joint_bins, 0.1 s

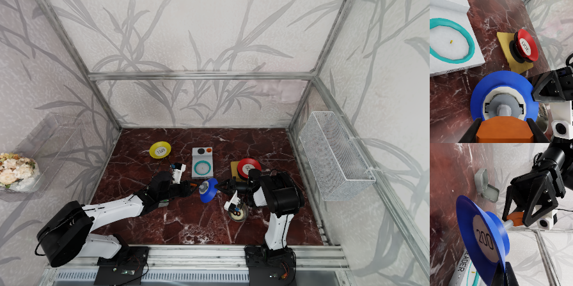R joints 12 109 25 67 -73 -105, 273 -87 103, 9 99 -8, 3 8 100, 3. L joints -40 81 33 18 16 -42, 269 20 120, 46 -74 -49, -33 -66 68, 44. Camera -107 -85 905, 63 1 -78, 1 -100 -1

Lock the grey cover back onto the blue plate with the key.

128 128 128 128 128 128 0 128 129 128 129 128 128 0
